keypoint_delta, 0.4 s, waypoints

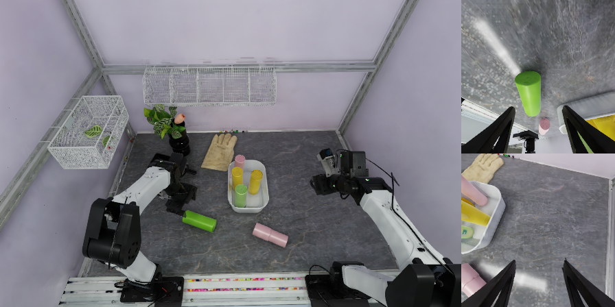R 331 690 444, -14 79 60, 97 -2 26, 62. L -163 784 385, 22 98 -2, 36 -6 93, 71. Camera 872, 0 77 64, 100 0 0

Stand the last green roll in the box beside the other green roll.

R501497493493501493501503497 L499509493498505487500491476
